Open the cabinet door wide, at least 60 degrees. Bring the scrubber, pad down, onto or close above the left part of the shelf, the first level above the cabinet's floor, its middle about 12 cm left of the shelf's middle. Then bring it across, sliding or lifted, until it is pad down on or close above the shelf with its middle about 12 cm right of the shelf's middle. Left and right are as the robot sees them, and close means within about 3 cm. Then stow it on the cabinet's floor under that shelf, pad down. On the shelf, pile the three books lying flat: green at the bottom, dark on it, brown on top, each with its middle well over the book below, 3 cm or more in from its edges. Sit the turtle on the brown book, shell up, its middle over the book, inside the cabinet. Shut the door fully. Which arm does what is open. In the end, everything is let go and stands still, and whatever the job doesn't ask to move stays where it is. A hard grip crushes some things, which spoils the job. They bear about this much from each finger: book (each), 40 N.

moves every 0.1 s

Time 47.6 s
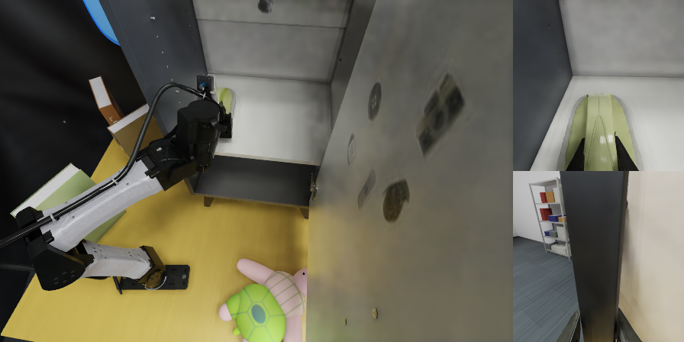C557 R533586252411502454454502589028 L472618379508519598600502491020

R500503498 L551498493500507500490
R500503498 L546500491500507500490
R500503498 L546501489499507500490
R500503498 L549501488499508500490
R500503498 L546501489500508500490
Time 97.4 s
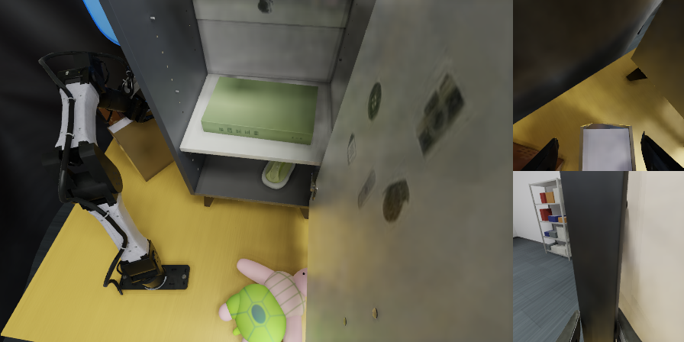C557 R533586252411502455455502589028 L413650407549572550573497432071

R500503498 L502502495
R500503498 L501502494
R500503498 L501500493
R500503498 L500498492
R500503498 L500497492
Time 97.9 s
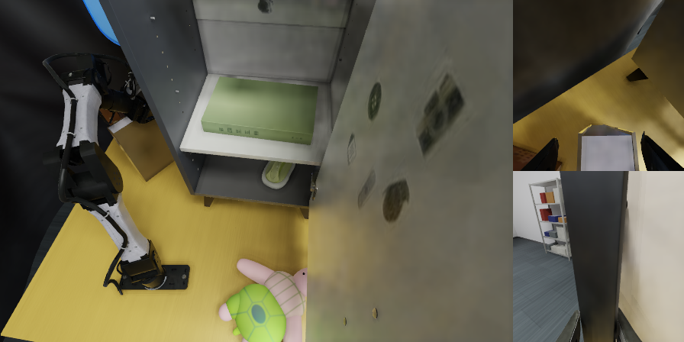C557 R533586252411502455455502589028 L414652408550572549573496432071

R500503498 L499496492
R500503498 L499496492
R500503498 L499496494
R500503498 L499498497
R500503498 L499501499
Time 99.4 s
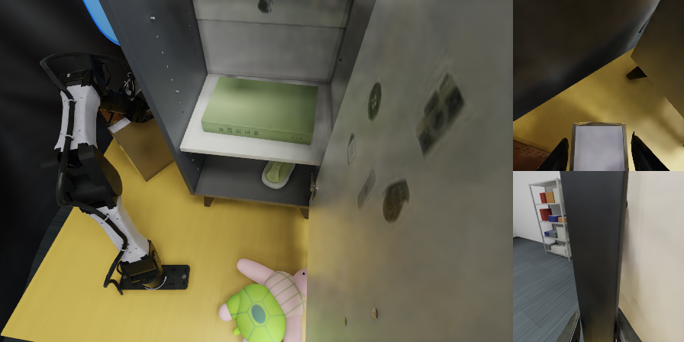C557 R533586252411502455455502589028 L414650406548572550574498433051

R500503498 L500500500500500500489
R500503498 L500500500500500500489
R500503498 L500500500500500500489
R500503498 L500500500500500500489
R500503498 L500500500500500500489
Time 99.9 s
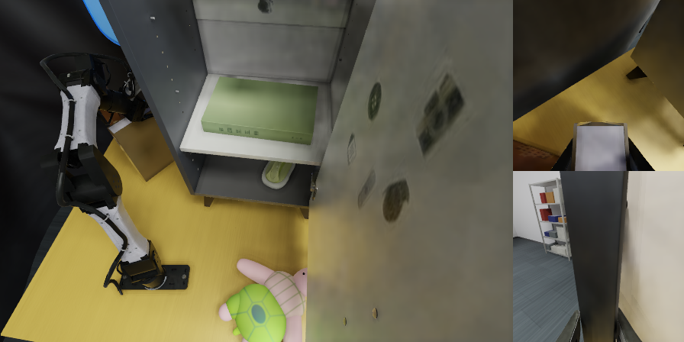C557 R533586252411502455455502589028 L414650406548572550574498433038

R500503498 L500500500500500500494
R500503498 L500500500500500500494
R500503498 L500500500500500500494
R500503498 L500500500500500500504
R500503498
R500503498
R500503498
R500503498
R500503498
R500503498
R500503498 L500483500502500501500
R500503498 L501466499504500501500
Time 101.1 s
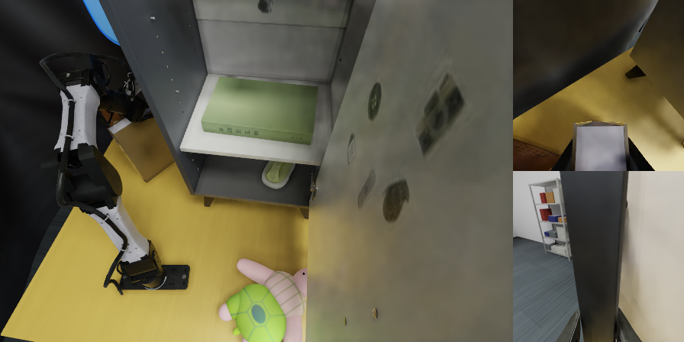C557 R533586252411502455455502589028 L414649404548573549574496433037

R500503498 L502453487506500501500
R500503498 L502448479508499502500
R500503498 L504450460507498502500
R500503498 L503442450511496503500
R500503498 L503446450513496503500
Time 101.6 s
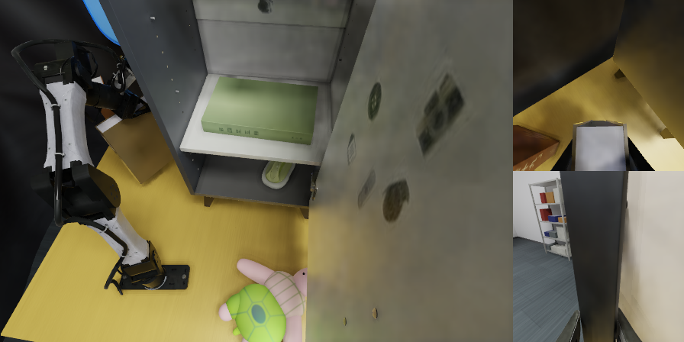C557 R533586252411502455455502589028 L417632391545571554575503434037

R500503498 L502461453509496502500
R500503498 L498476461506495501500
R500503498 L495489476502495500500
R500503498 L497489475503495500500
R500503498 L498486470505495500500
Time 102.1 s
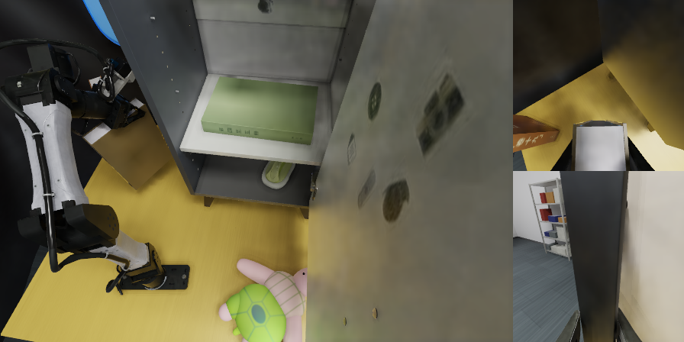C557 R533586252411502455455502589028 L420622376542568560577509437037

R500503498 L500482463506495501500
R500503498 L499482471506496501500
R500503498 L501485472506496501500
R500503498 L501489471505495501500
R500503498 L503488466506495501500
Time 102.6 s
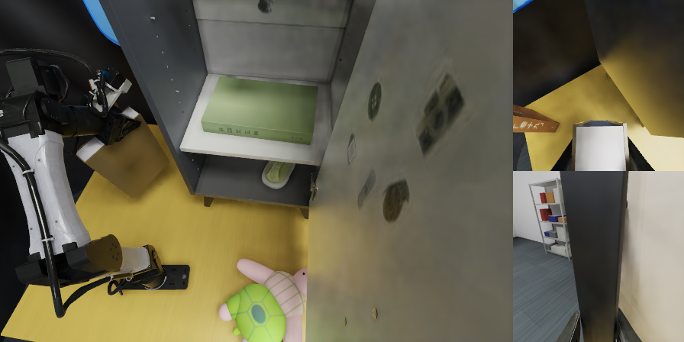C557 R533586252411502455455502589028 L423616362538564567579515441037

R500503498 L501488473505495501500
R500503498 L503489473506496501500
R500503498 L504492473505496501500
R500503498 L506492468506495501500
R500503498 L504491476505496501500
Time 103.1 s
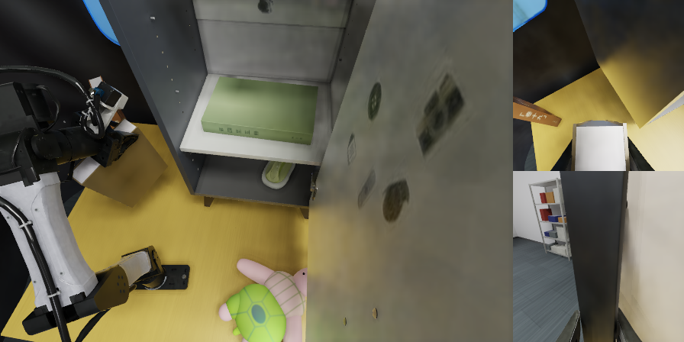C557 R533586252411502455455502589028 L426611347533558575581523446037

R500503498 L506492475505497501500
R500503498 L509493473505499501500
R500503498 L511493469506499501500
R500503498 L509494476505500501500
R500503498 L508494476505500501500
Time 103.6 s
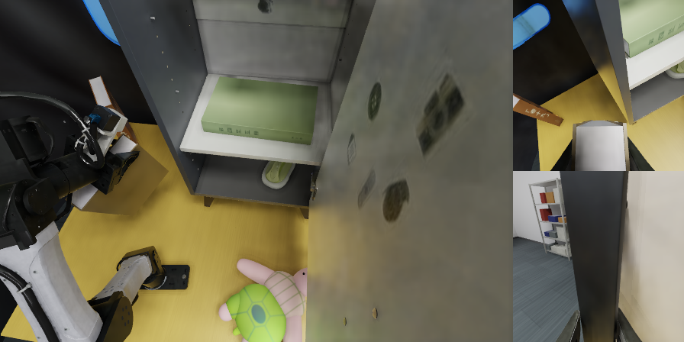C557 R533586252411502455455502589028 L432608334532551580581529449037

R500503498 L507495474505501500500
R500503498 L509493466507501500500
R500503498 L505493474506500500500
R500503498 L502493474506502500500
R500503498 L500492472507504499500
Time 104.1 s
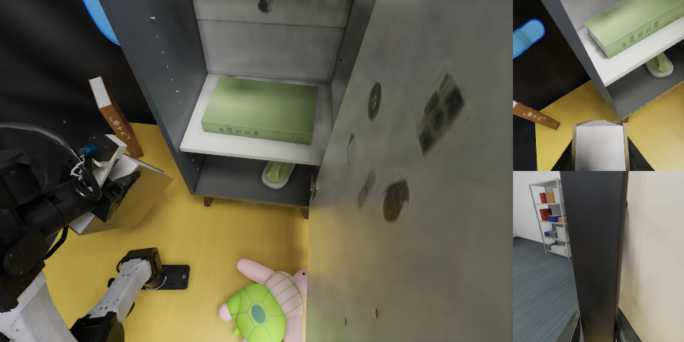C557 R533586252411502455455502589028 L437606320538545581577533446037

R500503498 L499490465509504498500
R500503498 L496491477507499499500
R500503498 L495488478508502497500
R500503498 L496483473510508496500
R500503498 L496481471511508496500
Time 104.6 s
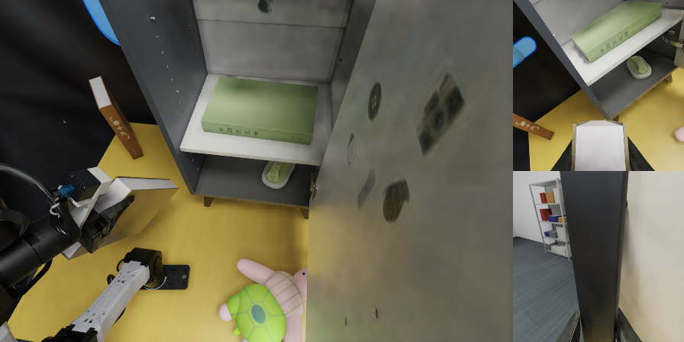C557 R533586252411502455455502589028 L438605307549536579572534440037

R500503498 L496475471512509494500
R500503498 L498473473511512493500
R500503498 L502468476512516492500
R500503498 L504463479513518492500
R500503498 L509457484514519491500
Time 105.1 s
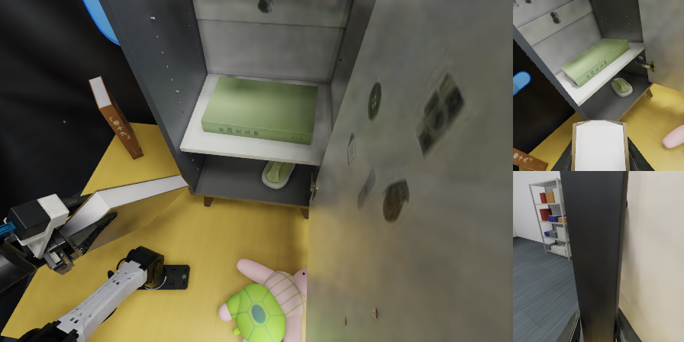C557 R533586252411502455455502589028 L438595297568520571562538431037

R500503498 L513456488513520492500
R500503498 L517455494512520493500
R500503498 L521455499511521494500
R500503498 L525455504512521495500
R500503498 L526456506512521496500
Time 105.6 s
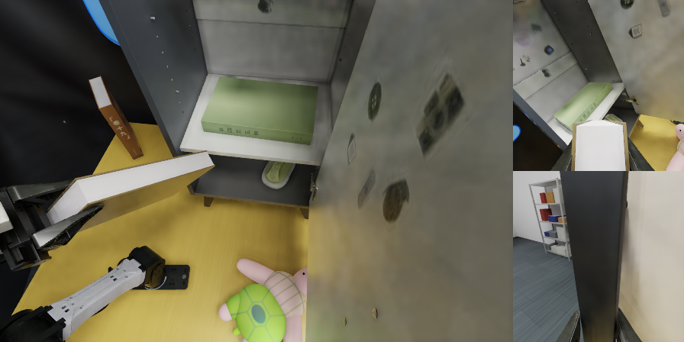C557 R533586252411502455455502589028 L445577294586500551545545423037

R500503498 L529459508514520498500
R500503498 L531461510516519499500
R500503498 L536469516519515501500
R500503498 L539475519521512503500
R500502498 L533485518519508504500
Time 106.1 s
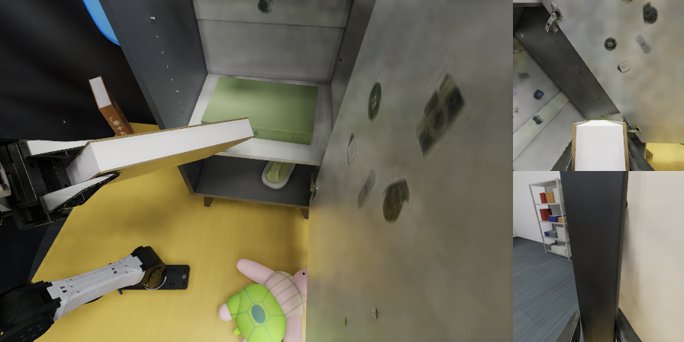C557 R533586252411502455455502589028 L457564298596491528528558424037

R500503498 L536495519518505505500
R500503498 L539499522520502505500
R500503498 L541500523521500506500
R500503498 L543506527521494507500
R500503498 L541510538522486506500
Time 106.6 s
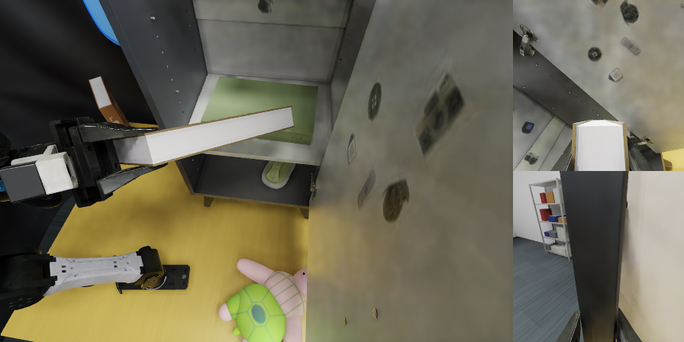C557 R533586252411502455455502589028 L472565302599492514515574434037

R500503498 L540514537522485507500
R500503498 L537516532522486508500
R500503498 L536517529521487508500
R500503498 L534518528521487508500
R500503498 L532520528520486509500
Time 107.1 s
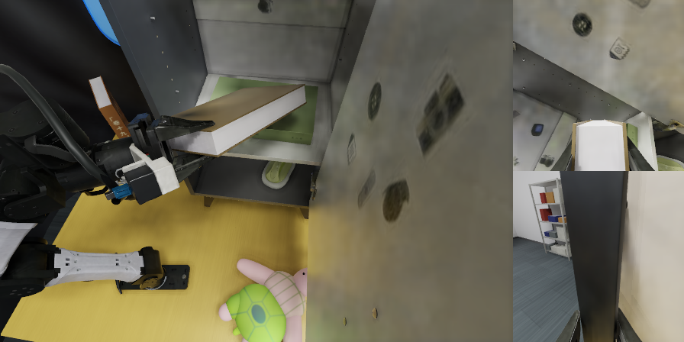C557 R533586252411502455455502589028 L486573313597499525514587452037

R500503498 L531521528520486510500
R500503498 L529520527519486509500
R500503498 L529520528520485509500
R500503498 L529520528521484509500
R500503498 L522516525518485508500
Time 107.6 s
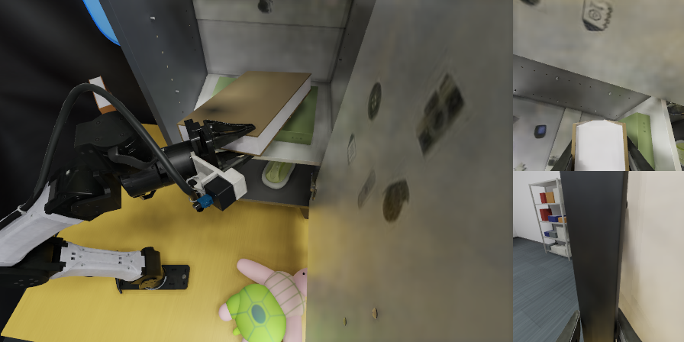C557 R533586252411502455455502589028 L500584321592504538508595471037

R500503498 L522518527518484509500
R500503498 L521516529519483508500
R500503498 L517511525517486507500
R500503498 L518518527516486509500
R500503498 L520518529517487509500
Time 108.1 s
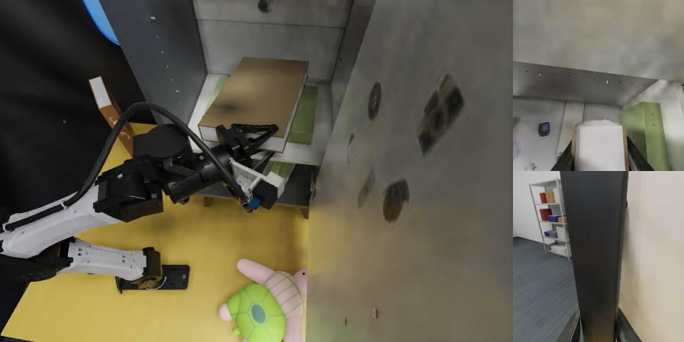C557 R533586252411502455455502589028 L508591330585503552504599487037

R500503498 L516513524514489507500
R500503498 L512516529511491508500
R500503498 L508514535509492505500
R500503498 L505512543507493503500
R500503498 L506515543505496504500
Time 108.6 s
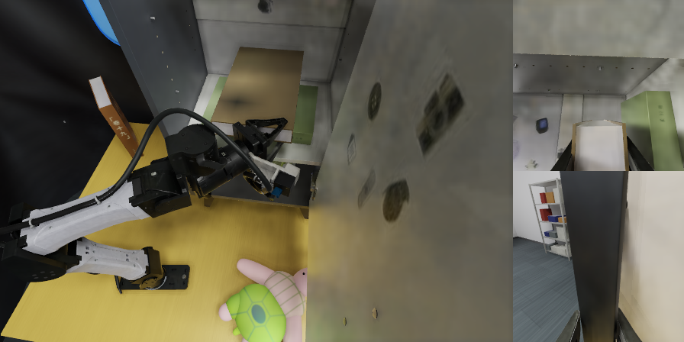C557 R533586252411502455455502589028 L512598342579503561499600496037

R500503498 L507510528504499504500
R500503498 L507512521504501503500
R500503498 L506512518505501501500
R500503498 L504512518505500501500
R500503498 L503515514504500503500
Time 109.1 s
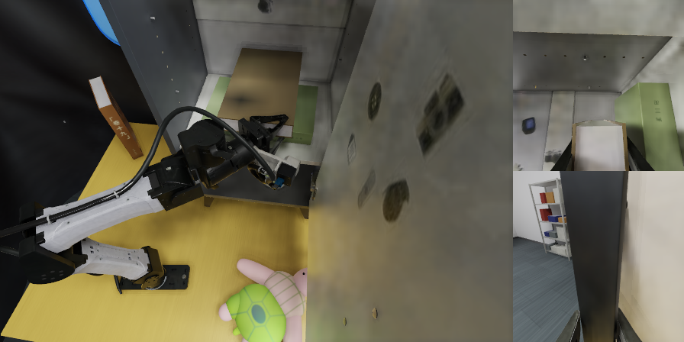C557 R533586252411502455455502589028 L514604349579504561499600496037

R500503498 L502514510504500503500
R500503498 L501511508504500502500
R500503498 L500508508504499501500
R500503498 L499505508504499501500
R500503498 L498502509505498501500
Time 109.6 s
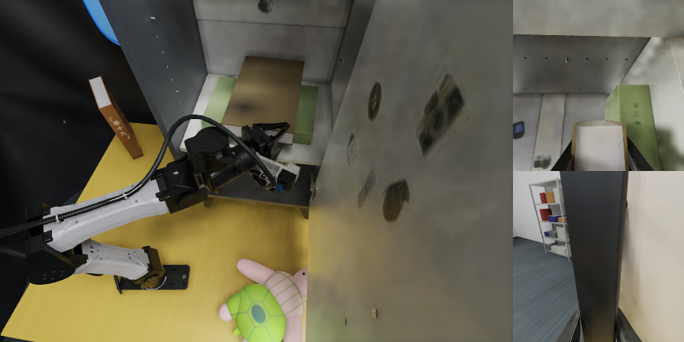C557 R533586252411502455455502589028 L515610349580505560497600496037

R500503498 L498504509504498501500
R500503498 L498505509504498501500
R500503498 L498505509503498501500
R500503498 L497504508502498501500
R500503498 L497503508
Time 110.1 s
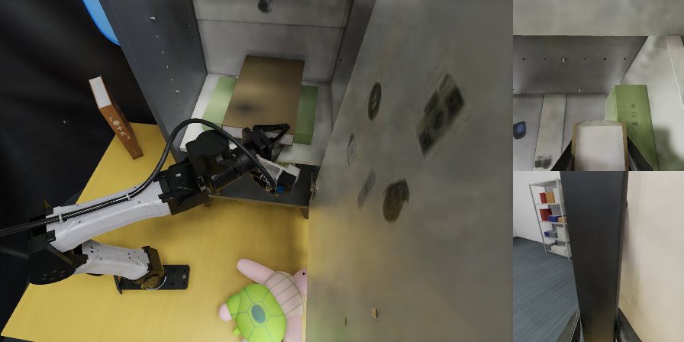C557 R533586252411502455455502589028 L515611349580503560498600498037

R500503498 L497503508
R500503498 L497502508
R500503498 L497502508
R500503498 L498502507
R500503498 L498502506
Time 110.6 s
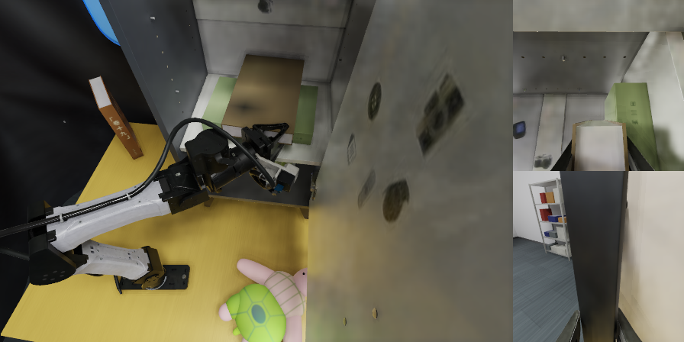C557 R533586252411502455455502589028 L514611350580503560498600498037

R500503498 L499502504
R500503498 L500502503
R500503498 L500501502
R500503498 L500501502
R500503498 L500501502
R500503498 L500501502
R500503498
R500503498
